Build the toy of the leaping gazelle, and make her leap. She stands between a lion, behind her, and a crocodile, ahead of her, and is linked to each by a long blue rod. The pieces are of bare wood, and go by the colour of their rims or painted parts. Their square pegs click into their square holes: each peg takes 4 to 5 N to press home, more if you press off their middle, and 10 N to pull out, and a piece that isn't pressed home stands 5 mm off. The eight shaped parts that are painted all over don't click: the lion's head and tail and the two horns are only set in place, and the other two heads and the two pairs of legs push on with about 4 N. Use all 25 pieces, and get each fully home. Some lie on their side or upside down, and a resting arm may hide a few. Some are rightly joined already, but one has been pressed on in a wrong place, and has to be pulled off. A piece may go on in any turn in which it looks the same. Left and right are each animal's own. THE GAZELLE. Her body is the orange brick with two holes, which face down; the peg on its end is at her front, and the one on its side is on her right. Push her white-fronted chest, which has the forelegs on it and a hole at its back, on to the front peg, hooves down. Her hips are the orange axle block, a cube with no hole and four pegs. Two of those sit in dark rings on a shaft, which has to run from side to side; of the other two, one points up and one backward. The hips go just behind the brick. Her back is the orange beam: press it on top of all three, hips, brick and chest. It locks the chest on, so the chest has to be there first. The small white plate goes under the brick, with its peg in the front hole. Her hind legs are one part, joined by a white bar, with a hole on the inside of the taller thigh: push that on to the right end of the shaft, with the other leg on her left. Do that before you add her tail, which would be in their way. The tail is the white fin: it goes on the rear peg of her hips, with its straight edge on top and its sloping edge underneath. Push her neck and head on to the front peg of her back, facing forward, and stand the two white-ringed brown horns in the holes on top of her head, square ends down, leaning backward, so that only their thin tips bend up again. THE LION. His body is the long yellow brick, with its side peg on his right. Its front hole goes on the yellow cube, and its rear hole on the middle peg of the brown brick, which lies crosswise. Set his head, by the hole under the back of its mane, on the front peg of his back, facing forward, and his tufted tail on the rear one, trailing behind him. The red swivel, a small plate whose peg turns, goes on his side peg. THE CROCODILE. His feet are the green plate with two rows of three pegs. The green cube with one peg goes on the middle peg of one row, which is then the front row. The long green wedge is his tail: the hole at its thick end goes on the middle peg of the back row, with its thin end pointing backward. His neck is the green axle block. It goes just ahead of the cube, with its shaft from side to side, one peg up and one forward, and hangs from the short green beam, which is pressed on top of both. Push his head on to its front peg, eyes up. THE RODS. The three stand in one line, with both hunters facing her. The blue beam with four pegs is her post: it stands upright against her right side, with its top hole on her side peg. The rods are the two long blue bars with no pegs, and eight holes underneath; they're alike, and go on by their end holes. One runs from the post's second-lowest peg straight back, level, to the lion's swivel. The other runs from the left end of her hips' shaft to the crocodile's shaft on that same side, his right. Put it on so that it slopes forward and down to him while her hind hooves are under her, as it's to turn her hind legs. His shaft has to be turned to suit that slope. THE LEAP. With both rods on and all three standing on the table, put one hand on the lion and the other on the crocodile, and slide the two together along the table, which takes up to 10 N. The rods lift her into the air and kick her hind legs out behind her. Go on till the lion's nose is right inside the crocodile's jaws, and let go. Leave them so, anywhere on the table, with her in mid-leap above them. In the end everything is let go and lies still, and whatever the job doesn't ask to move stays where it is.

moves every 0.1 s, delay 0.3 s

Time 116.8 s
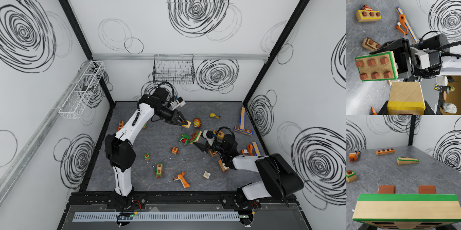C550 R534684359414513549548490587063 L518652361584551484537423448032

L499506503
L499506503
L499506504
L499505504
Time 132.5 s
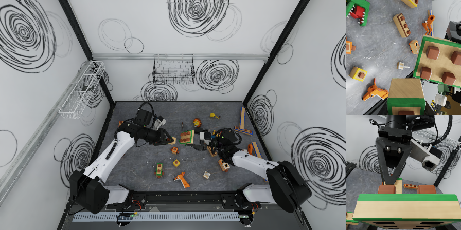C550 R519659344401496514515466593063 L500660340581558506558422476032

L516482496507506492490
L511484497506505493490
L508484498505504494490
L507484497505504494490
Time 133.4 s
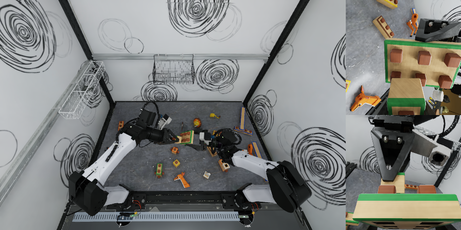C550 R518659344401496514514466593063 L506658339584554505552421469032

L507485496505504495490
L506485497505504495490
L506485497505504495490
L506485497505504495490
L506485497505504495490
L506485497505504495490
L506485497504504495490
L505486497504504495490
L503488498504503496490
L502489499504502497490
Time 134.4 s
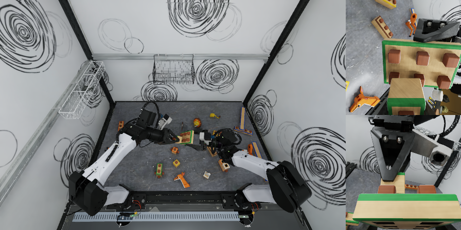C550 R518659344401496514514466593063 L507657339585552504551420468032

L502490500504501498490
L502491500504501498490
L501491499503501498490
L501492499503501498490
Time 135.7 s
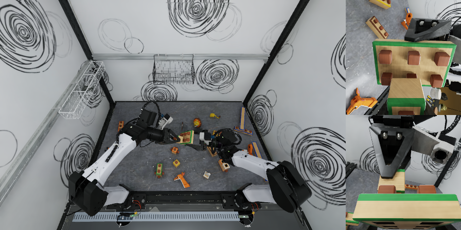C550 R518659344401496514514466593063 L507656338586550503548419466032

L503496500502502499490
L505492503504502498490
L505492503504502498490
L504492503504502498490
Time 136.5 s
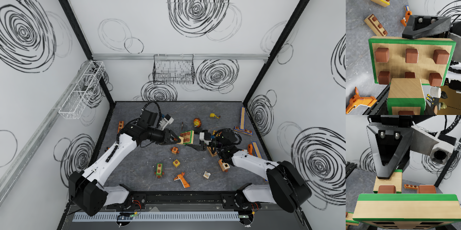C550 R518659344401496514514466593063 L508656338586551501548419466032

L503496503
L503495503
L503495502
L503495502
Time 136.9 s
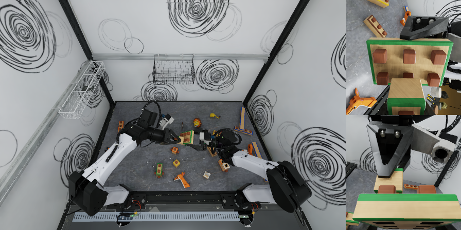C550 R518659344401496514514466593063 L508655338586550501548419465032

L502496502
L502496502
L502496502
L502496502
L502495502
L502496502
L502497502
L501499501
L501499501
hold
L501498501
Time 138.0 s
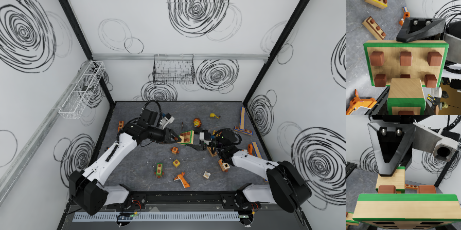C550 R518659344401496514514466593063 L509654338587550501547420463032

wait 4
L501501500
L501503500
L502503500
L503503501
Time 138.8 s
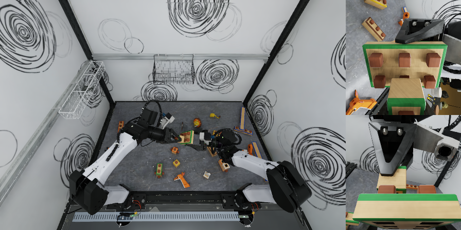C550 R518659344401496514514466593063 L509654338587550501547420463032

L503504501
L502505501499500501490
L502504501
L502504501
L503504501499501501490
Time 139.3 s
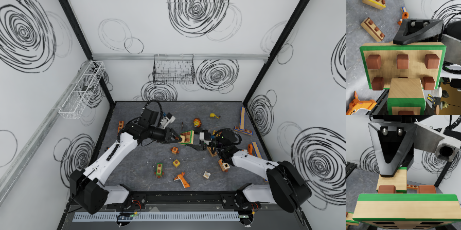C550 R518659344401496514514466593063 L510654338587549501546420462032

L503504501
L504504501
L504504499499500500490
R500498500 L506499499501500498490
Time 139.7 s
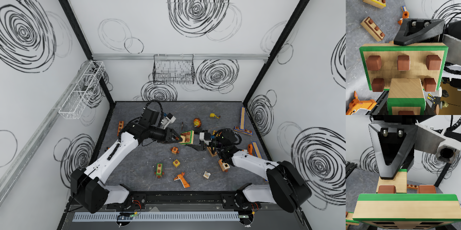C550 R518659344401497514514466593063 L510655339587550500546420462032

L509493499503500496490
R500498500 L507500494499500498490
R499498500 L504508488495500500490
R499497500 L499517493494498504490
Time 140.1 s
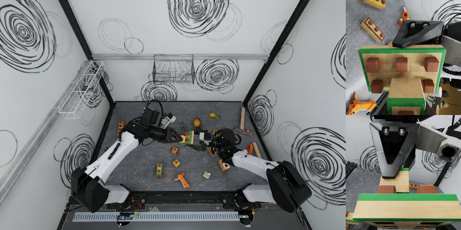C550 R519659344401497514515466593063 L511654339587549501545420462032

R499497500 L496522498494496506490
R499497500 L496522500494496507490
R499496500 L497515504498495505490
R499496500 L499509509502495503490
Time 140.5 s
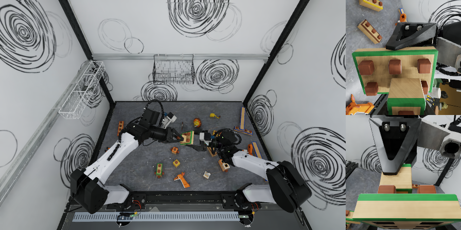C550 R519660344401497514514467593063 L511653339588548501545419462032

R499496500 L499509506500496502490
R499496500 L500509501499498502490
R499496500 L500510497497499502490
R499496499 L500510497497499502490
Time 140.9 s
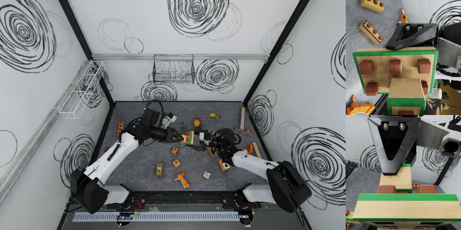C550 R519660344401497514515467593063 L511654339587548503546420461032

R499496499 L500510497497499502490
R499496500 L500510497497499502490
R499496500 L500510497497499502490
R499496499 L500510497497499502490
R499495500 L500509498497499502490
R499493500 L500507498
R499493500 L500506499
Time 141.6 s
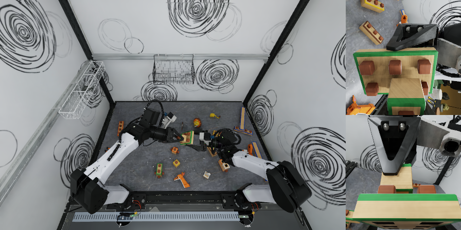C550 R519660344401498514514468594063 L511654339587549502546420462032

R499493500 L500506499
R500496501501500501490 L493498500500499500490
R500499502500500500490 L487491501501499500490
R501500502 L486490501
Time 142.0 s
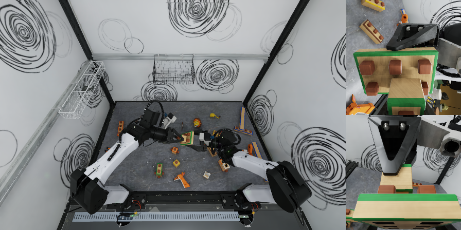C550 R519661344401498514514468594063 L511654339587549502546419463032

R501499502 L488490500
R500499502 L492487501503500498490
R500497502 L495487501503500498490
R500495501501500501490 L496487501503500498490
R499494501 L492492498501499499490
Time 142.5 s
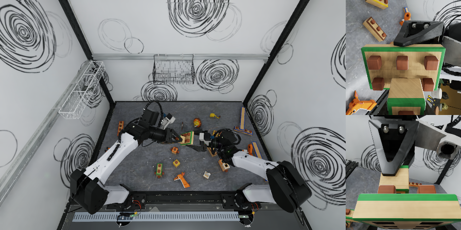C550 R519661344401498514514468594063 L510656338586550502547420464032

R499493501502500501490 L489495496499499500490
R499493500 L487497494498498501490
R499492500502499502490 L487500494497498501490
R499493501 L489499495
R499494501 L491499497
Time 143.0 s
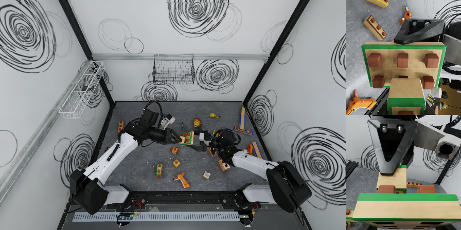C550 R519660344401498514514468594063 L509656338586551501548419466032

R499495501 L492498499
R499496502 L495496501501500499490
R499497502 L498495502502500499490
R499497502 L501494503503501498490
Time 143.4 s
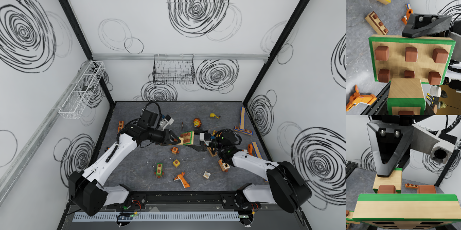C550 R519659344401497514514466593063 L508656337585552501549419467032

R499497502 L503493505504502498490
R499497502 L502493506504501498490
R499497502 L502493505503501498490
R499497502 L501491504503501498490
R499498502 L500491504503501498490
L500491504503501498490
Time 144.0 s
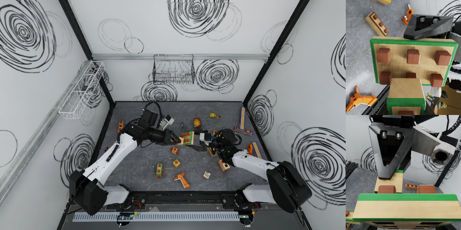C550 R519659343401496513514466593063 L508657337586552500549419467032

R500501502 L500491504503501498490
R500502501 L500491504503501498490
R500502501 L500491504503501498490
R500501501 L499491503503500498490
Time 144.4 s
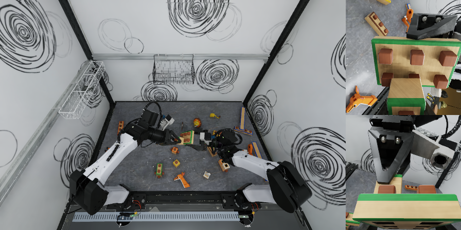C550 R518658344401496513513466593063 L508657337586552500549419467032

R500502502 L499494501
R500502501 L499496501
R500502502 L499496501
R500502502 L499496501
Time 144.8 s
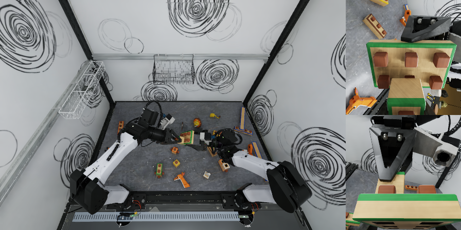C550 R518658344401496513513466593063 L509655338586551500548419465032

R500502502 L499497501
R500502502 L499496501
R500501501 L499497501
L499497501
L499497501
L499497501
L499497501
L499497500
L499497500
L498497500
L498497500
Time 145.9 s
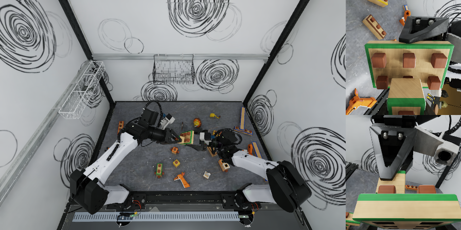C550 R518658344401496513513466593063 L509655338586551500547419464032

L498498500
L498498500
L495497500
L491495500
L492495500
L493496498
L497498493
L498500490
L498501489
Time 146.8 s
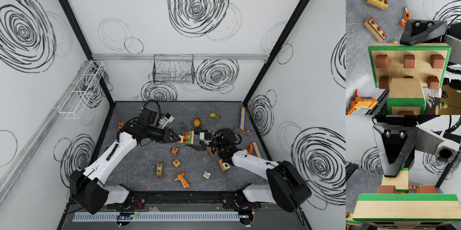C550 R518659344401496513513466593063 L508654339587550501547419464032

L498503491
L498506493
L501508497497499502490
L503508500497499502490
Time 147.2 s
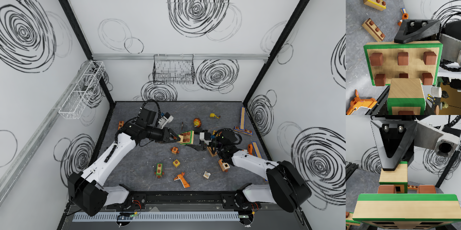C550 R518659344401496513513466593063 L507653338587549502546420462032

L505507503497498502490
L504507504498498502490
L503507504498498502490
L501506504498498502490
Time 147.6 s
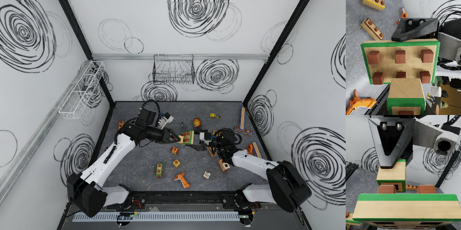C550 R518659344401496513513466593063 L508652337587549502545420462032

L500506503498498502490
L500506503498498502490
L500505503498498502490
L500505503498498502490
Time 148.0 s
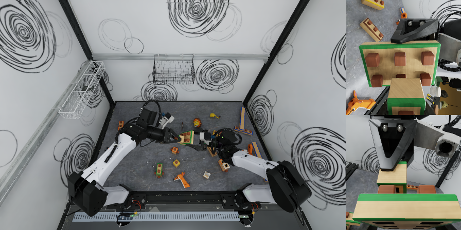C550 R518659344401496513513466593063 L508653338587548502545419462032

L500505502498498502490
L500505502499498502490
L500505502499498502490
L500505502499498502490
L500505502498498502490
L500505502498498502490
L500505502499498502490
L500505502499498502490
L500505501
L500504501
L500504501
L500504501
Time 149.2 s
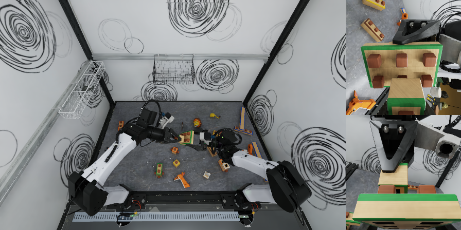C550 R518659344401496513513466593063 L508653338587549502546420462032

L500504501
L500504501
L500504501
L500504501
L500503500
L500503500
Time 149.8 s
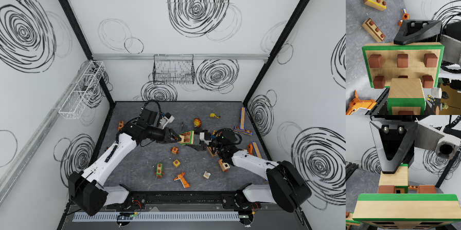C550 R518659344401496513513466593063 L509653338587550503547420463032

L500503500
L500503499
L501503498
L502503498
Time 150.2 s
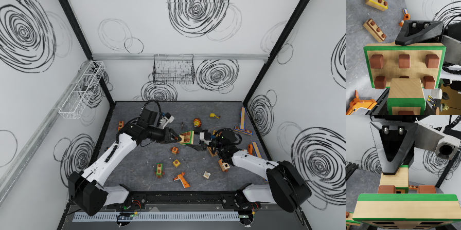C550 R518659344401496513513466593063 L509654338587550503548420463032

L502504499
L502505499500501500490
L501505500
L502506500
L502507500
L502507499
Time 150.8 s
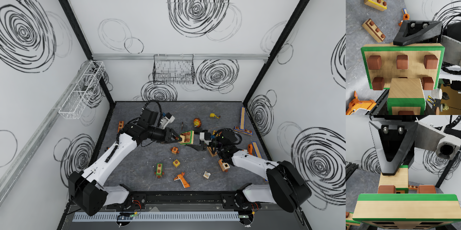C550 R518659344401496513513466593063 L509653338587550503547420463032

L502507499499501501490
L503508499
L503508500498502501490
L503508500
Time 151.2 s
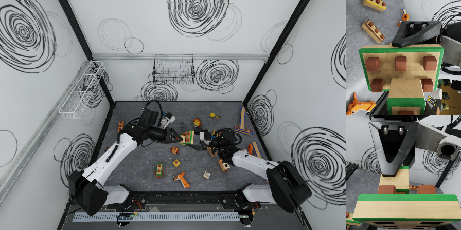C550 R518659344401496513513466593063 L510653338587550503547420462032

L504508500
L506501499500501498490
R500498500 L508494498502501495490
R499498500 L506500493499502497490
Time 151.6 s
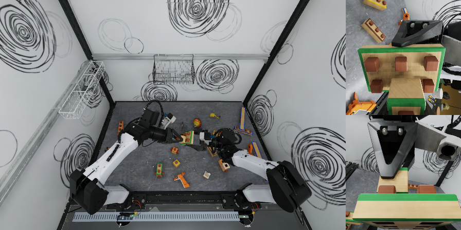C550 R519659344401497513513467594063 L511654338586550502547420463032

R499498499 L504508487495503500490
R499498498 L500514492495501503490
R498498498 L497519496495498505490
R498498498 L497519497495498505490
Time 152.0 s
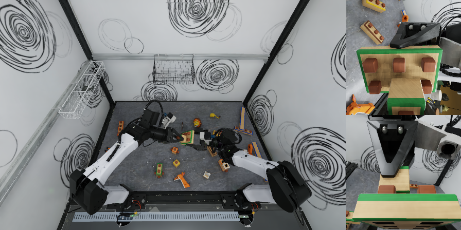C550 R519659344401497514514467594063 L511654339587549503546420463032

R499498498 L499512501499498503490
R499497498 L501504506503498501490
R498497498 L501504503502500501490
R498497498 L502505498500501500490
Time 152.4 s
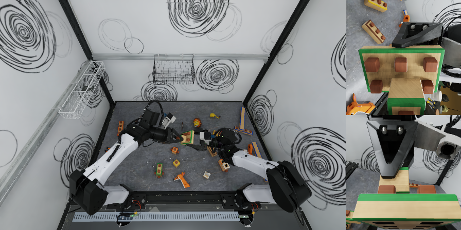C550 R519660344401498514514468594063 L511655339587550504548420464032

R498497498 L502505494499502500490
R498497498 L502505494
R498497498 L502505494
R498497498 L502506494
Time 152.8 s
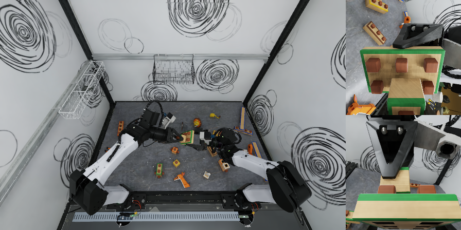C550 R519659345401497514514468594063 L511655340587550505548420464032

R499497498 L502506494498502500490
R499498498 L502506495498502500490
R499499498 L502507495497502501490
R499499498 L502507495497502501490
R499499498 L502507495497502501490
